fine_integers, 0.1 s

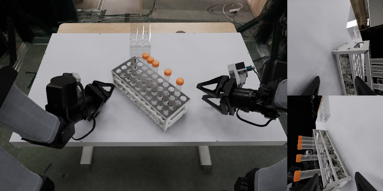R 306 -184 68, 50 76 -41, -5 -45 -89, 60. L 328 112 36, 75 -47 -46, 20 -52 83, 60. Camera -61 3 570, 58 -1 -82, -1 -100 0
30586,-18368,6834,-19929,3858,-5020,6016,32804,11195,3641,20401,7168,8213,6015

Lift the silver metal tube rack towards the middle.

32989,-15132,8385,-19459,680,-3690,6136,33073,11071,7679,18972,9372,10916,6080
